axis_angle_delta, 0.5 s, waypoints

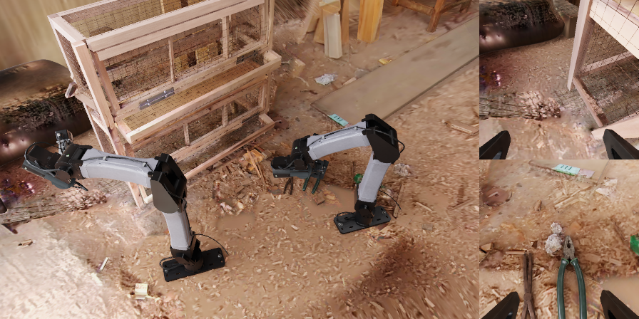R 214 -186 129, 63 -51 -58, -65 -76 -3, 81. L 267 589 300, 83 1 -55, 2 -100 2, 92. Camera -607 329 1102, 67 -20 -72, -28 -96 0

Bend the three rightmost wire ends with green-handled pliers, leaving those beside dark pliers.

right position: -1.2 -0.7 0.3; rotation: -0.04 0.98 -0.17 3.7; gripper: 8.1
left rotation: -0.02 -0.84 -0.54 0.1
